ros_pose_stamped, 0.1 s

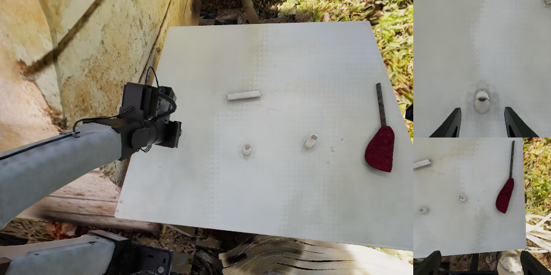R 272 -279 300, 45 -1 -89, -2 -100 0, 92. L 337 201 56, 55 -5 -83, -9 -100 0, 51. Camera 58 3 553, 47 16 -87, 18 -98 -8
right_pose: {position: {x: 0.2722, y: -0.2793, z: 0.3003}, orientation: {x: 0.973, y: -0.011, z: 0.230, w: 0.004}}
right_gripper: {position: 0.0922}
left_pose: {position: {x: 0.3375, y: 0.2009, z: 0.0562}, orientation: {x: 0.956, y: -0.044, z: 0.289, w: 0.014}}
left_gripper: {position: 0.0512}

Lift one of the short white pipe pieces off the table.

left_pose: {position: {x: 0.3424, y: 0.2005, z: 0.0458}, orientation: {x: 0.958, y: -0.041, z: 0.285, w: 0.014}}
left_gripper: {position: 0.0501}
